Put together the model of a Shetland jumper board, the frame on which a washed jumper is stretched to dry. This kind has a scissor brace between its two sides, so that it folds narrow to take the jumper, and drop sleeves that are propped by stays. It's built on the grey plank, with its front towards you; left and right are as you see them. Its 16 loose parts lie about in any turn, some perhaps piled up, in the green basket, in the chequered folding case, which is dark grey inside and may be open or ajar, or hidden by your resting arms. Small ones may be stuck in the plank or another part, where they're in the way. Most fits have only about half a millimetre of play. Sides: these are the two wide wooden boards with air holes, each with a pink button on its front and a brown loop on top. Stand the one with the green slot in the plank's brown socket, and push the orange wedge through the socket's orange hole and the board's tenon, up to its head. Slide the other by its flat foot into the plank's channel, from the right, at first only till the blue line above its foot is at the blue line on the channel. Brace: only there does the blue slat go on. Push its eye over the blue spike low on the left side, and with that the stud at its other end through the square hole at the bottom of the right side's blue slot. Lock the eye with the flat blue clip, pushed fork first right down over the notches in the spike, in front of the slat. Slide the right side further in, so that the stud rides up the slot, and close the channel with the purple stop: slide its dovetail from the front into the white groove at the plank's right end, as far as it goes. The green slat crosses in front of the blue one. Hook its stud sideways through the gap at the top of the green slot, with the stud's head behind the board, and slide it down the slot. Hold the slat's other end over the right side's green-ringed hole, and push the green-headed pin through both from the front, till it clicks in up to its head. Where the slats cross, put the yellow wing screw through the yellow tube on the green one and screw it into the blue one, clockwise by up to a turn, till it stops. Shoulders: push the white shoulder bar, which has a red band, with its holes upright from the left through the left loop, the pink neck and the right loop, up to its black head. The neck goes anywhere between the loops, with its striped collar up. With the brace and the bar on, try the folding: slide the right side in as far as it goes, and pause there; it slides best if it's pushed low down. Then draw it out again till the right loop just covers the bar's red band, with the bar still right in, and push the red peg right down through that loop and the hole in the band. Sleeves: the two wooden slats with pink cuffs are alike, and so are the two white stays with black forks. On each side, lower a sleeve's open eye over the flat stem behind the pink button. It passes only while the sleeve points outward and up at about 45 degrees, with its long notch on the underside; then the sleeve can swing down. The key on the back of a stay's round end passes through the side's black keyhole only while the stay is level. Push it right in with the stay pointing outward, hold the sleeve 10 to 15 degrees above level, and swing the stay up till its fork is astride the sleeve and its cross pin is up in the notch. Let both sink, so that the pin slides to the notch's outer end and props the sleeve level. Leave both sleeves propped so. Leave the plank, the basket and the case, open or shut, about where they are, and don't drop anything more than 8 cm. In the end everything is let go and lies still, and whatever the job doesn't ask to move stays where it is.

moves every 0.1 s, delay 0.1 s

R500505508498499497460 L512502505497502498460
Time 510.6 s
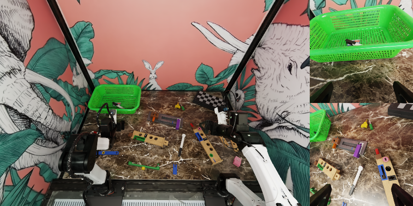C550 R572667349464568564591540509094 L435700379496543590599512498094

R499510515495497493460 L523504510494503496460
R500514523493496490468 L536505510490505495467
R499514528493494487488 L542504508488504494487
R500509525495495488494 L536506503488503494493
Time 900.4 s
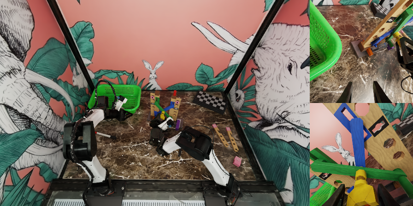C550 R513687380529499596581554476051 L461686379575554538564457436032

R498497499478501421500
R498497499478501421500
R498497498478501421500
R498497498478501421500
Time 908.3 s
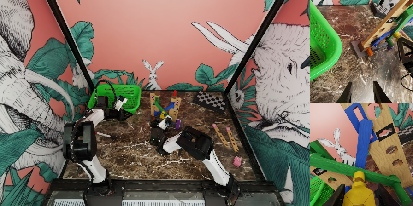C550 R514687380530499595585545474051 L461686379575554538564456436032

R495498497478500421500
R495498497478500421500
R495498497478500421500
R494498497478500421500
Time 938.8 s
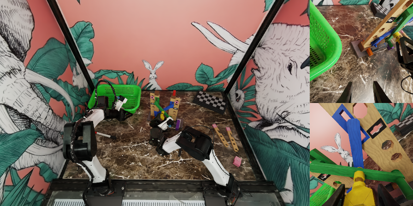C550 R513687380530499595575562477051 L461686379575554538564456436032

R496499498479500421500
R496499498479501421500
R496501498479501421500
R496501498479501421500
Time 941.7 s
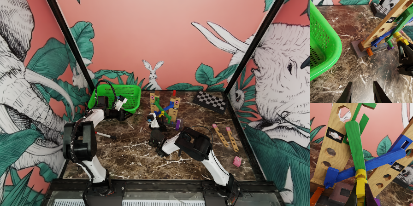C550 R512686379528496596589464472010 L461686379575554538564456436032

R500500504521497578500
R500500504521497578500
R500500504521497578500
R500500504521497577500
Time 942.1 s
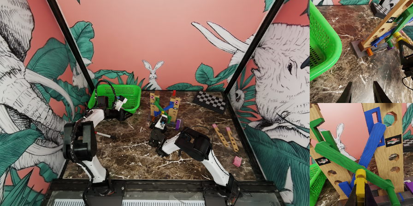C550 R512686379529497596588541475010 L461686379575554538564456436032

R500500504521497577500
R500500504521497577500
R500500505521497577500
R500500505521497577500
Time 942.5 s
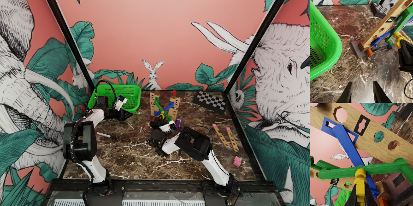C550 R512686379528498596535593492010 L461686379575554538564456436032

R500500505521497577500
R500500505515498556500
R500500505509498534500
R500500504504499516500
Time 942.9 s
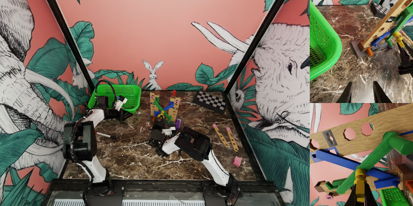C550 R511686379528499596469595510010 L461686379575554538564456436032

R499500504502499506500
R499500504
R500499505
R499499504
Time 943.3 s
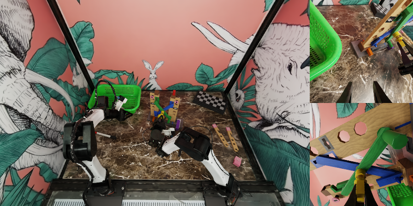C550 R511686379527499596459590513010 L461686379575554538564456436032

R499500503
R499500503
R498500502
R498500502
R499500502
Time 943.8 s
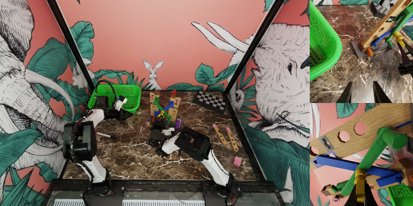C550 R511686379528499596459590513010 L461686379575554538564456436032

R498500502
R498500502
R499500502
R499500502
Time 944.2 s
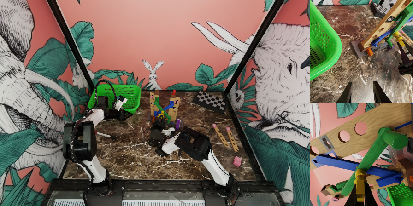C550 R511686379528498596460591513010 L461686379575554538564456436032

R498500502
R499500501
R500500500500500500500
R500500500500500500540
R500500501500500500540
R503500499499502500526
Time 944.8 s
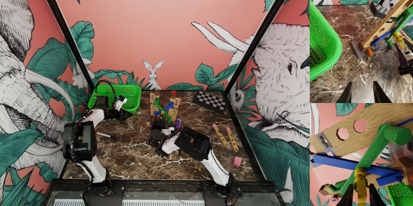C550 R510686380525498597460591512037 L461686379575554538564456436032

R506502496499504500500
R507502495499504501500
R507501495499504501500
R507501496500504501500
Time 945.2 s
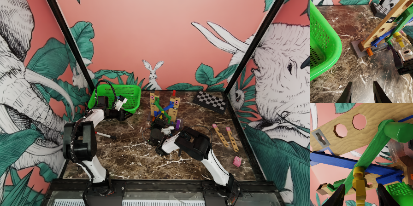C550 R510686381525498597460591512050 L461686379575554538564456436032

R505500496494504479500
R504500497488503458500
R502500498483503439500
R500499498480502430500
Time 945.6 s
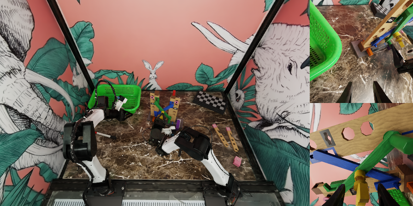C550 R512687380528499596487599505050 L461686379575554538564456436032

R499498498479502425500
R499498498479502422500
R498497498478502421500
R498498498478502420500
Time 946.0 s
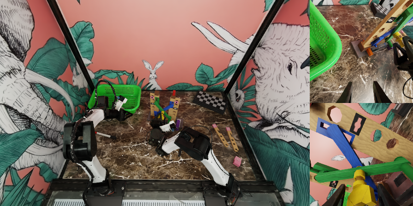C550 R512687380529498596547587487050 L461686379575554538564456436032

R498498498478502420500
R498498497478502420500
R497498497478502421500
R497498497479501421500
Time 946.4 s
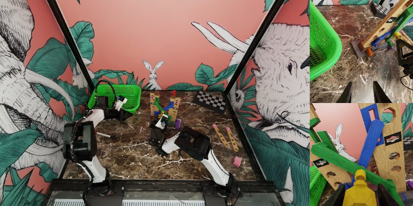C550 R512687380530497595594516471050 L461686379575554538564456436032

R497498497479501422500
R497498497479501422500
R497498497479502422500
R496498497479502422500
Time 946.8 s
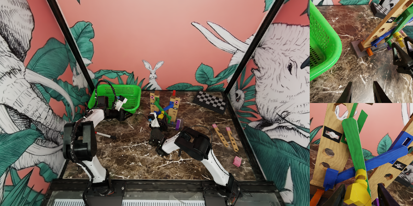C550 R512687380529496596582449473050 L461686379575554538564456436032

R496497497485501444500
R496497497491500466500
R496497497496499484494
R496497497499498493494
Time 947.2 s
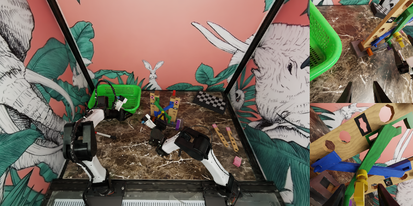C550 R513687380528496596541410484048 L461686379575554538564456436032

R496497497500498498488
R496497497501498500488
R496497497501499501488
R497497498501499502488
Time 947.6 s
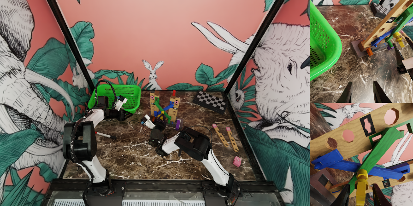C550 R512687379528496596537408485034 L461686379575554538564456436032

R499498499501499502488
R500498500501500502488
R500498500501500502488
R500498500501500502490
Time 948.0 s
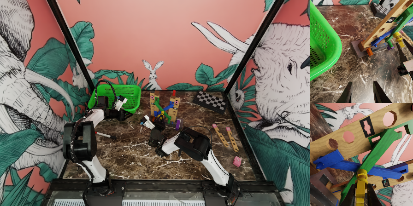C550 R512686379527496596538409485016 L461686379575554538564456436032

R500499500501500502493
R500500501500500501494
R500500501500500500495
R499500500500500500495
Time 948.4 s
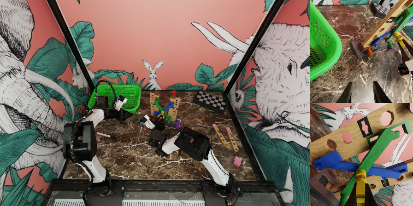C550 R512686379527495596539409484010 L461686379575554538564456436032

R500500501506499522504
R500500502512498543500
R500500502517497561500
R500501503519497570500
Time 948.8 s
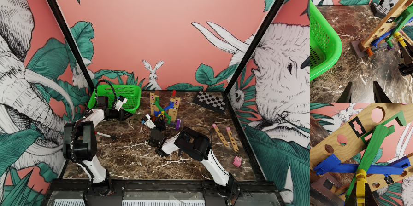C550 R512686379528495596558421479010 L461686379575554538564456436032

R500500503520497575500
R500501503521496577500
R500501503521496577500
R500501504521496577500
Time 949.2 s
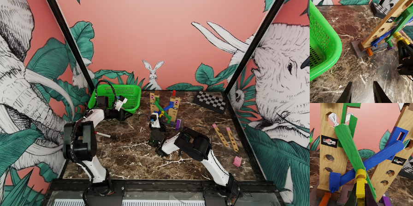C550 R512686379529496596594483471010 L461686379575554538564456436032

R500501504521496578500
R500501504521496578500
R499501504521496578500
R499501504521496577500
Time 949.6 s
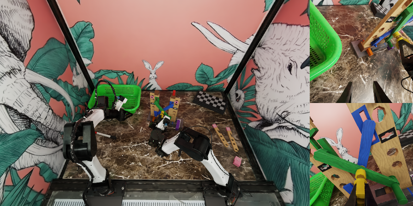C550 R512686379529497596578558478010 L461686379575554538564456436032

R500501504521496577500
R499501505521496576500
R499501505521496576500
R499501505521496576500
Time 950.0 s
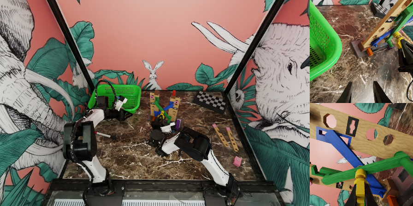C550 R511686379529498596516599497010 L461686379575554538564456436032

R499501505515497555500
R499501504509497534500
R498501504504498516500
R498500504502498506500
